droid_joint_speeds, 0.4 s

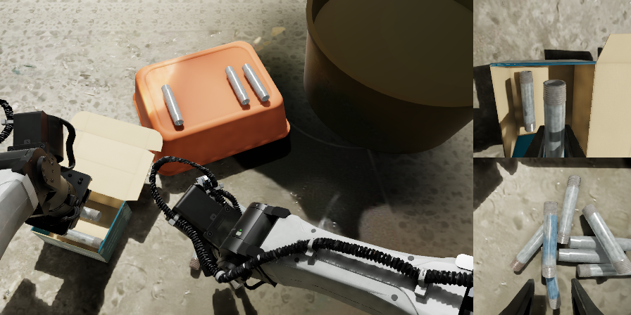R joints 56 88 54 -38 12 32, 210 18 79, 35 14 -93, 38 -92 1, 38. L joints 8 80 51 -47 -6 -64, 272 289 91, 23 15 -96, 94 -31 18, 19. Camera 0 4 720, 51 -2 -86, -1 -100 1

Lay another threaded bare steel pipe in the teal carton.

[-0.01, 0.00, 0.00, -0.01, -0.01, 0.00, 0.59, -0.01, -0.01, 0.00, 0.00, -0.02, -0.01, 1.00]
